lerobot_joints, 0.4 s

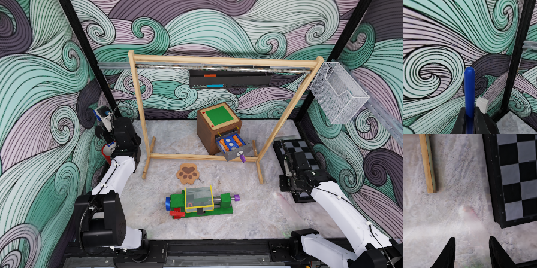R joints 8 61 46 -54 11 10, 229 -303 129, 37 -14 -92, -10 -99 12, 37. L joints 5 83 57 27 -52 1, 400 466 344, 56 83 1, 83 -56 0, 9. Camera -128 68 888, 65 0 -76, -1 -100 0
{"right_j1.pos": 7.6, "right_j2.pos": 60.9, "right_j3.pos": 45.5, "right_j4.pos": -54.3, "right_j5.pos": 11.2, "right_j6.pos": 10.3, "right_grip.pos": 40, "left_j1.pos": 4.7, "left_j2.pos": 83.0, "left_j3.pos": 57.2, "left_j4.pos": 27.4, "left_j5.pos": -52.0, "left_j6.pos": 1.5, "left_grip.pos": 9}

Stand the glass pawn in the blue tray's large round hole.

{"right_j1.pos": -5.7, "right_j2.pos": 65.4, "right_j3.pos": 45.5, "right_j4.pos": -44.6, "right_j5.pos": 3.1, "right_j6.pos": -7.5, "right_grip.pos": 39, "left_j1.pos": 4.7, "left_j2.pos": 83.0, "left_j3.pos": 57.2, "left_j4.pos": 27.4, "left_j5.pos": -52.0, "left_j6.pos": 1.5, "left_grip.pos": 0}
